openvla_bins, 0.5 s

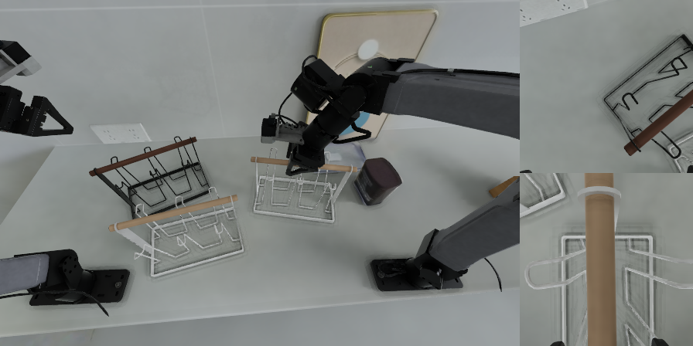R 76 -25 513, -41 49 77, 13 -81 58, 51. L -419 -92 401, 11 16 98, 98 13 -13, 92. Camera 568, 0 -59 -81

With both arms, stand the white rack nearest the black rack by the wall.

133 116 109 128 128 127 166 185 154 120 137 179 172 225
